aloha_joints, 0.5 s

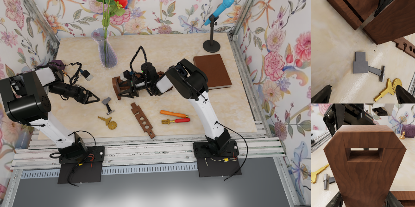R joints 39 135 69 47 -57 -14, 313 139 60, -13 97 -19, 99 13 -2, 56. L joints 17 100 57 -57 43 57, 272 270 66, 10 -70 -71, -61 -61 51, 93. Camera -191 -34 829, 47 -1 -88, -4 -100 -1
[0.304, 1.749, 0.988, -0.990, 0.757, 1.001, 0.99, 0.681, 2.353, 1.207, 0.816, -0.987, -0.243, 0.59]

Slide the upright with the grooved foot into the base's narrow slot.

[0.304, 1.749, 0.988, -0.990, 0.757, 1.001, 1.00, 0.678, 2.352, 1.211, 0.816, -0.992, -0.256, 0.16]
